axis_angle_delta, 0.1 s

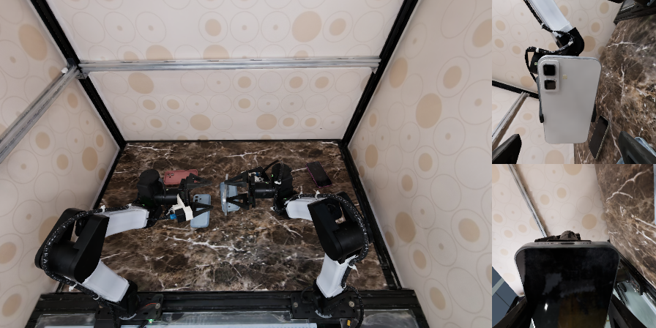R 311 -6 206, 0 100 -4, -34 -3 -94, 71. L 289 62 213, 4 -100 -4, -38 2 -92, 94. Camera -133 -62 885, 64 0 -77, -1 -100 0

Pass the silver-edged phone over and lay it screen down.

right position: 0.2 0.1 1.5; rotation: 0.36 -0.93 -0.01 4.2; gripper: 5.9
left position: -0.5 -0.8 1.5; rotation: -0.19 -0.86 -0.47 7.6; gripper: 9.5
